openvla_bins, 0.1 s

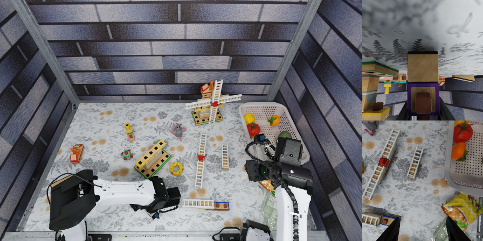R 266 165 730, -10 9 99, 98 -13 11, 58. L -191 282 818, -52 4 85, -71 54 -46, 31. Camera 874, 0 -64 -77

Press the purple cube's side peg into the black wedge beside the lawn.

128 128 128 128 128 128 159 128 128 127 128 128 128 0
